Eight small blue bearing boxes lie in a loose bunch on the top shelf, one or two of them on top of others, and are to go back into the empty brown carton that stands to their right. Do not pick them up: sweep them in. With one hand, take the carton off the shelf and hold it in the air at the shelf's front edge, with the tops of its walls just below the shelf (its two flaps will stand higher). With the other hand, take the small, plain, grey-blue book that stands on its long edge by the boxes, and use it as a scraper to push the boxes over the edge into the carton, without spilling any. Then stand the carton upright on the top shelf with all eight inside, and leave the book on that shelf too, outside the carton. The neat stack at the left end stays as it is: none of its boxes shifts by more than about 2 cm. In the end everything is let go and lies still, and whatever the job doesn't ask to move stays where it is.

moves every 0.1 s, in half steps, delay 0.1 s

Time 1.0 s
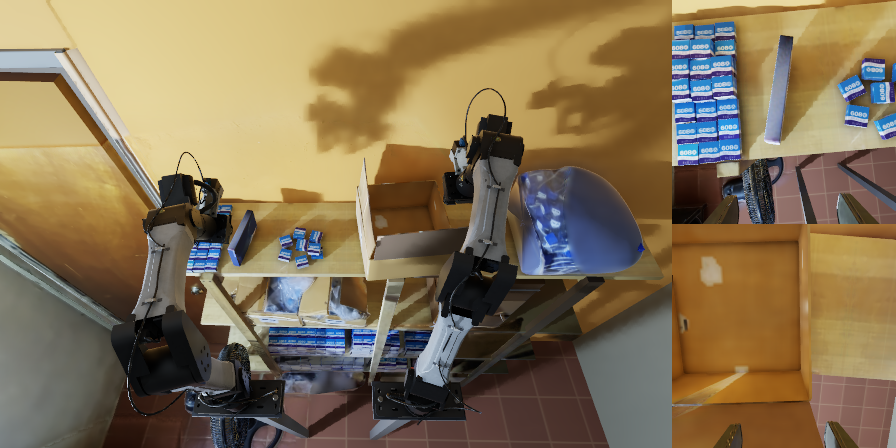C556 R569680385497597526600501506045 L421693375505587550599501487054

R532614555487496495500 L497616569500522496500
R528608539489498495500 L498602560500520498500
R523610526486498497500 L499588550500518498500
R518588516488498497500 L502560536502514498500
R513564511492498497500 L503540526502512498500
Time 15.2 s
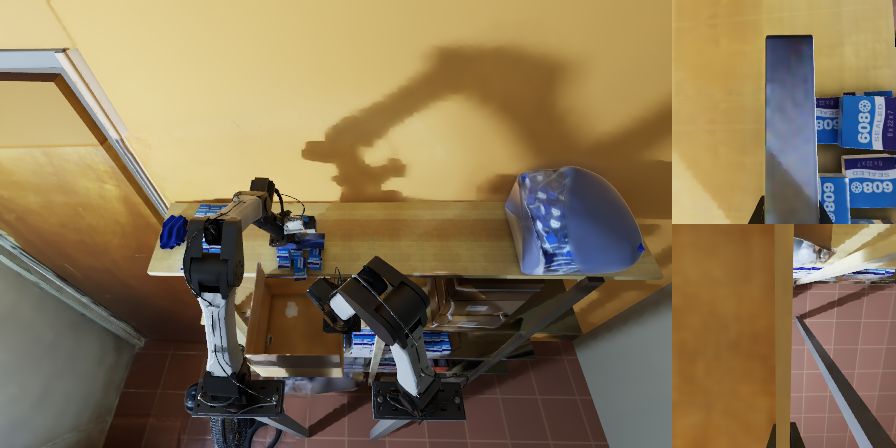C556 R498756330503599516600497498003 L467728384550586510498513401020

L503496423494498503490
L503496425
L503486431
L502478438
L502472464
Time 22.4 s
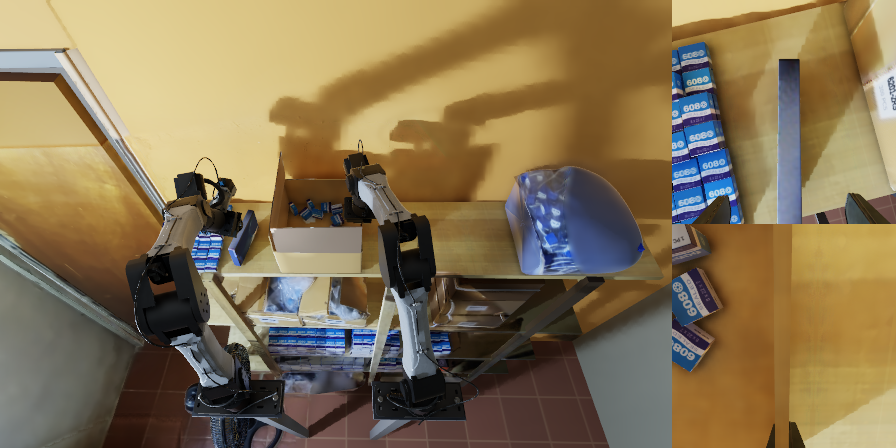C556 R513720396502599517600499497003 L420706388512588547597500475063

R490504503499496506497
R492502503
R494502501
R496502500
R496502500
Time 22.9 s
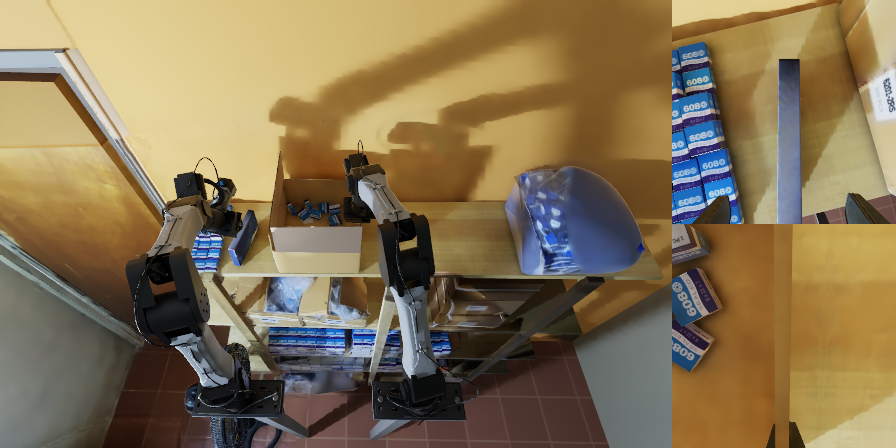C556 R512720397500599517600501498003 L420706388512588547597500475063

R496502498
hold
hold
R498504498498500500540
R498506498498500500540
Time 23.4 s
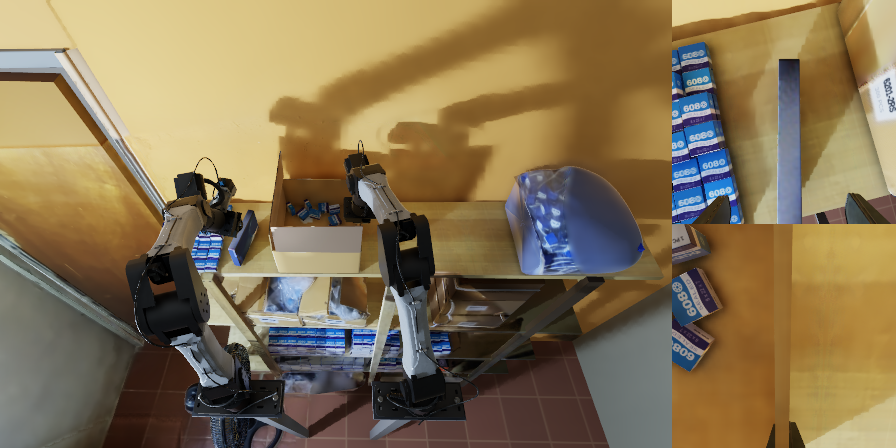C556 R510719397496598517600504498018 L420706388512588547597500475063

R509494493497502494540
R521484484495504486519
R528450477496504484510
R530422473498504484500
R531404473500504484500
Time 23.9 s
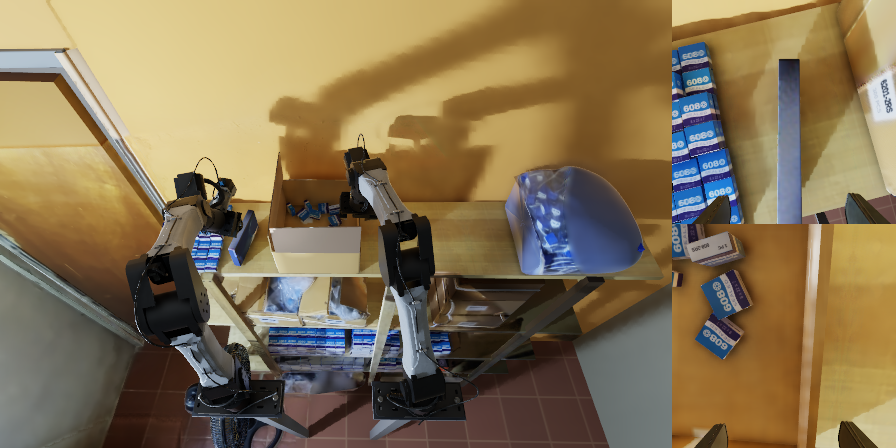C556 R509713396492599514600508499059 L420706388512588547597500475063

R530386479504504483500
R531402485507504485500
R531430487506504483500
R531468485502504484500
R531488487500504482500
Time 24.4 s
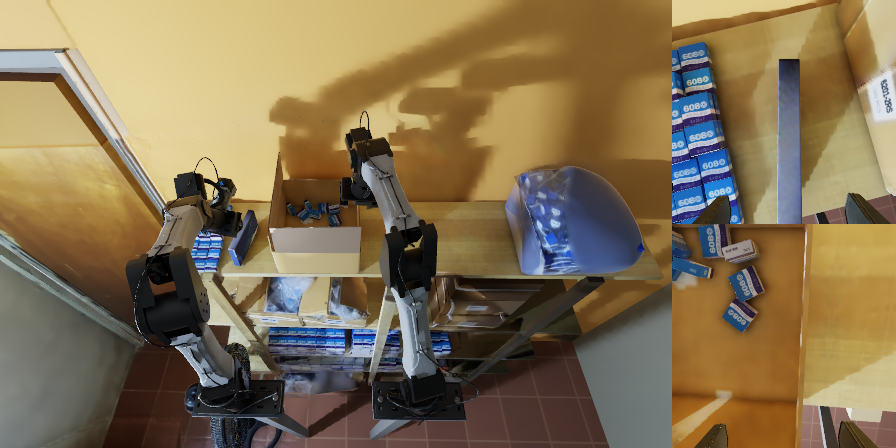C556 R509696394491598517600509499059 L420706388512588547597500475063

R531496487498504482500
R531496487498504482500
R531496487498504482500
R531496487498504482500
R527496491500504484500
R526496495503504486500
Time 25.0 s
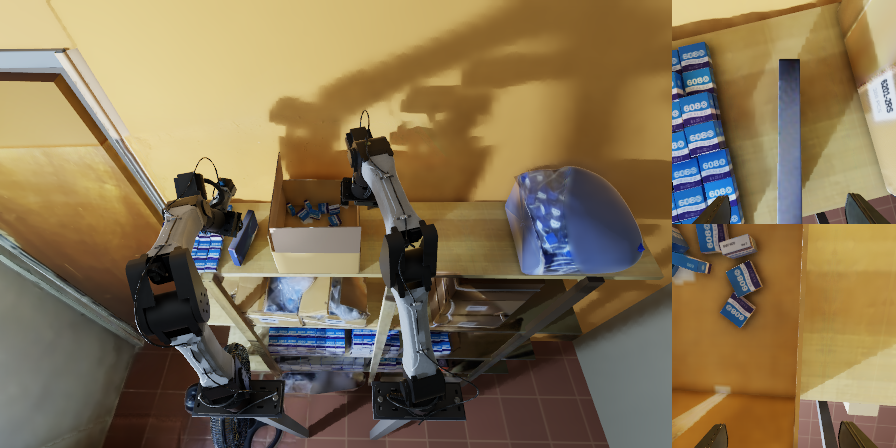C556 R510696393493598516600507499059 L420706388512588547597500475063

R522498496501504488500
R516506494497502490500
R510514495495502494500
R504512500
R500512500
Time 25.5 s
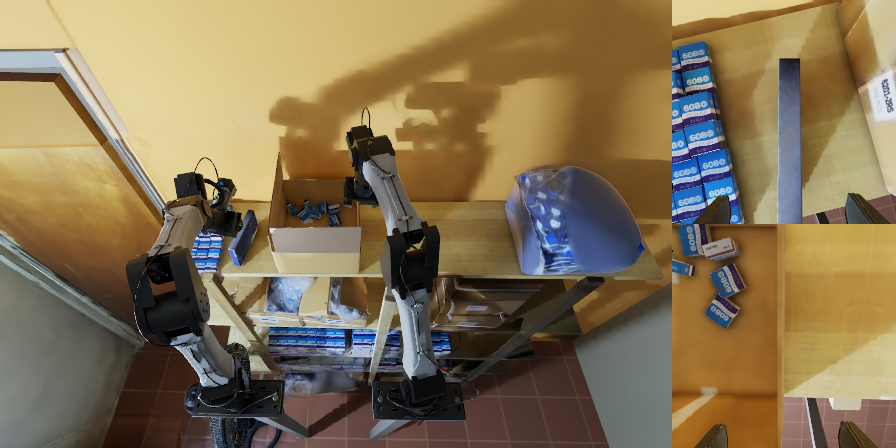C556 R513694393498599517600502498059 L420706388512588546597500475063

R498510502
R498508500
R498510500
R498510500
R498508500
R496506502
R496506502
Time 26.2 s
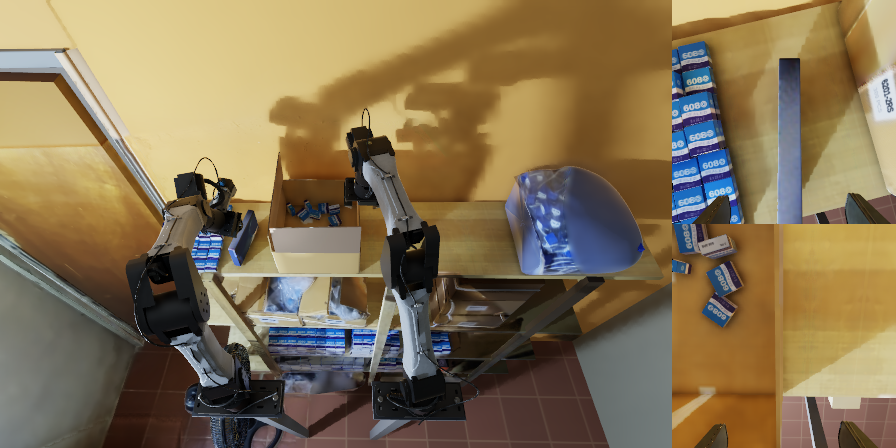C556 R513695392499599517600502497059 L420706388512588546597500475063

R498506502
R498506502
R498506502
R498506502
R498502502
hold
R498496502
R498496502
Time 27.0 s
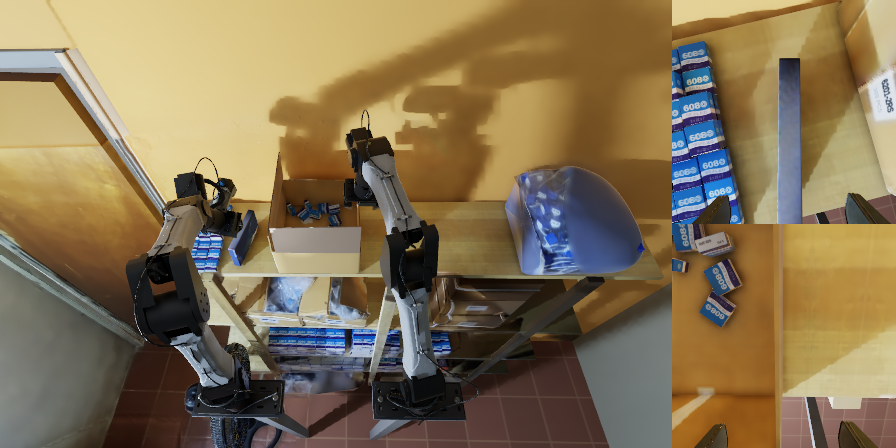C556 R513696393499599516600502497059 L420706388512588546597500475063

R498496502
R500496502
R500496502
R500496502
R498496502
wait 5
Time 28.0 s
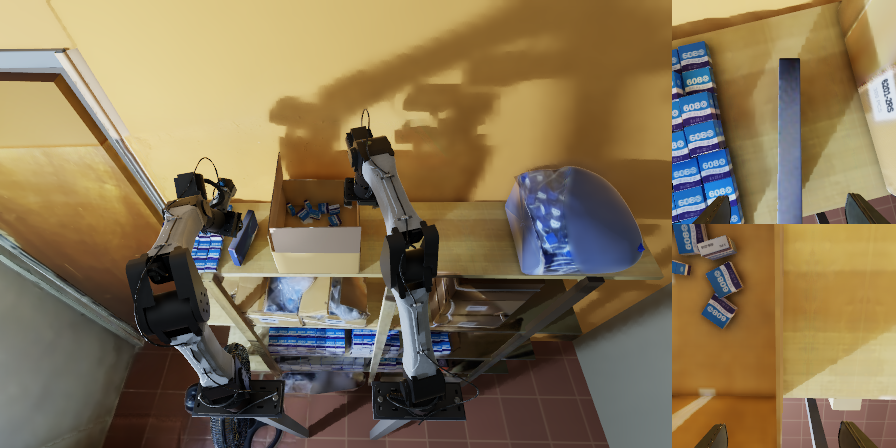C556 R513695393499599516600502497059 L420706388512588546597500475063

hold
hold
hold
hold
hold
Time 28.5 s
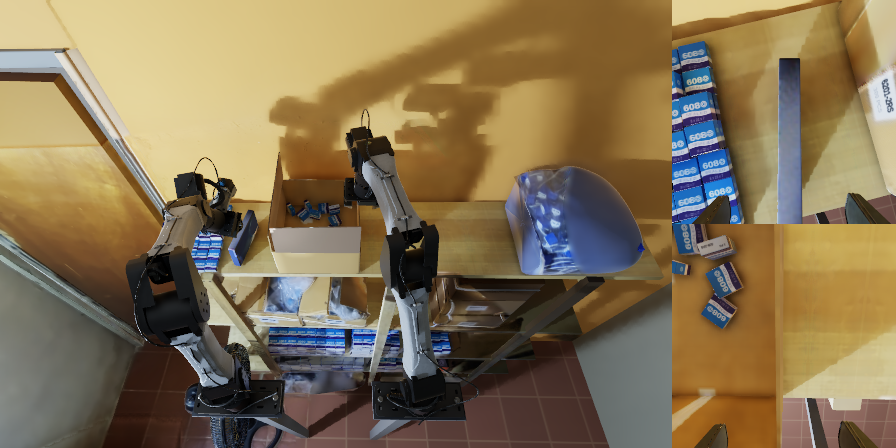C556 R513695393499599516600502497059 L420706388512588546597500475063

done
